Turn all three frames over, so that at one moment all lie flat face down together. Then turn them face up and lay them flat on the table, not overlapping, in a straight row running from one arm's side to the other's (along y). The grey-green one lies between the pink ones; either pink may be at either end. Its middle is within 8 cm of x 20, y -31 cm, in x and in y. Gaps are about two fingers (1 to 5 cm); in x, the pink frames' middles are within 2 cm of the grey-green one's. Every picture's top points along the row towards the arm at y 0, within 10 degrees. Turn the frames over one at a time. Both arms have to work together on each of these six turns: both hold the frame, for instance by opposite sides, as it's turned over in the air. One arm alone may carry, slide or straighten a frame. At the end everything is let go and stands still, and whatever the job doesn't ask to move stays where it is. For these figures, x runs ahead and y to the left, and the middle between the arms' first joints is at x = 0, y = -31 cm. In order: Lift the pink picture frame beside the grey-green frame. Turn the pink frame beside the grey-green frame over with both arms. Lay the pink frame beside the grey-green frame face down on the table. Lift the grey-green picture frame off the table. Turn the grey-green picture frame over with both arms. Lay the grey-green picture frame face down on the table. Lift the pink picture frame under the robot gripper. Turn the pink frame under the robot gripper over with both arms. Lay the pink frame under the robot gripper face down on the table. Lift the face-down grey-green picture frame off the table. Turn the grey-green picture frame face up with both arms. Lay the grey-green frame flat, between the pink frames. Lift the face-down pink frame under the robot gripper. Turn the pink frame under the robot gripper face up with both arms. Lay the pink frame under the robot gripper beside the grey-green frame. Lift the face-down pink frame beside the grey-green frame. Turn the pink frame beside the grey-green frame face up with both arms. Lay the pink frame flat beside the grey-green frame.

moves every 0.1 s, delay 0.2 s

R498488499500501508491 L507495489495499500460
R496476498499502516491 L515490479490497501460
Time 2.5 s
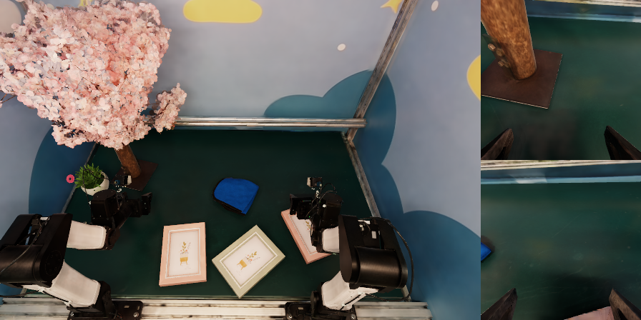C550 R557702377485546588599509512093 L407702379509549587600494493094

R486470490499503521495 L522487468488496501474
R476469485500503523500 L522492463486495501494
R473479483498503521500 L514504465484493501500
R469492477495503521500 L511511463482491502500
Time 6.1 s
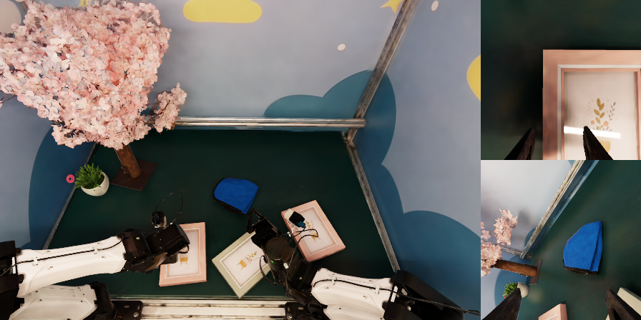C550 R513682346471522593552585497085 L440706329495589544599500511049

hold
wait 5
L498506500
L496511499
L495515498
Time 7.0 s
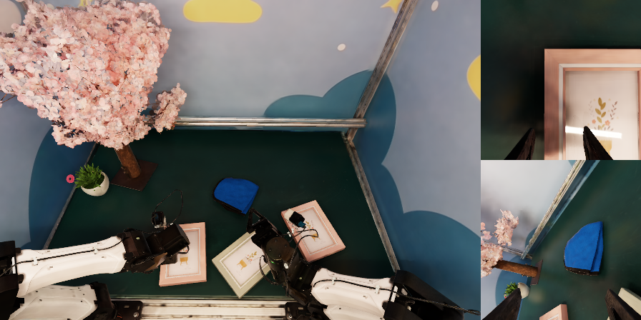C550 R513682346471521593552585497085 L440706329494589544599501511049

L493515496
L495514496
L497513497
L497513497
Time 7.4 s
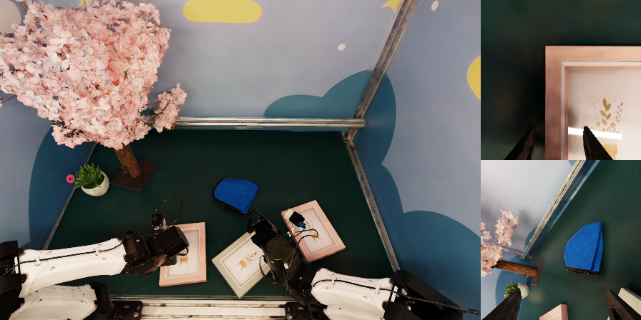C550 R513682346471521593552585497085 L440708329495589545599500511049

L497514496
L497514496
L497514496
L496511497
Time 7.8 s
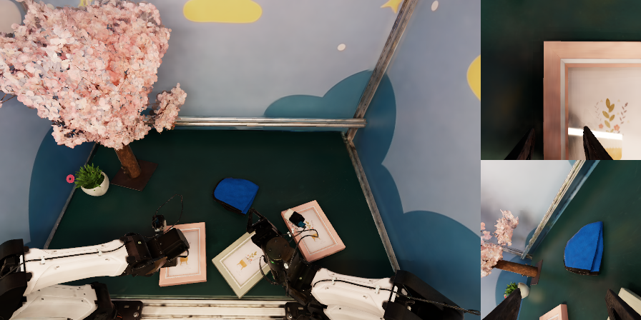C550 R513682346471521593552585497085 L440710329495589545599500511049

L495510497
L494509495
L494509495498500502500
L493509494498500502500
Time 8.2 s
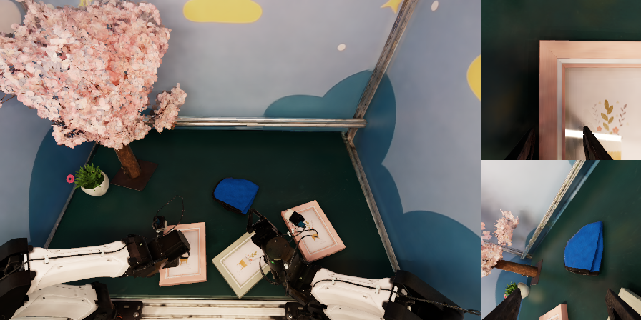C550 R513682346471521593552585497085 L441711329496588546599499511049

L493509494498500502500
L493509494497500503500
L493509494497500503500
L493509493497500503500
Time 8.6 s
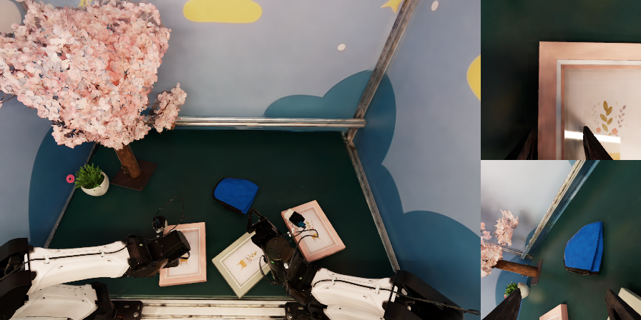C550 R513682346471521593552585497085 L441711329496588547599498511049

L493509493496500503460
L493509493496501502460
L493509493496501503470
L494509492495501502477
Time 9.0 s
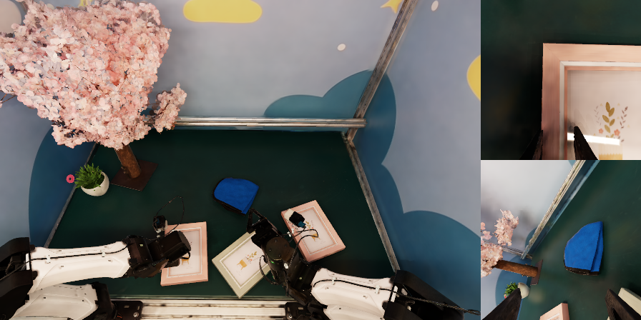C550 R513682346471521593552585497085 L441711330496587549599498512028

L494509492495501502477
L494509492495501502477
R491498493500500505500 L494494493496501502490
R482496487501501510500 L494479494496501502490
R476494483501502514500 L494464495495501502490
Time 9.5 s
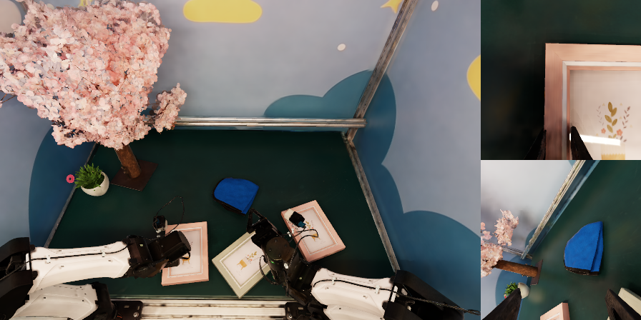C550 R512682345470521593552586497085 L441711330496587549599498512025

R486491490502505514500 L497464498497501501490
R486485490502506518500 L501457502
R481479488503506522500 L503453503
R477481485502504522500 L504451504501500497490
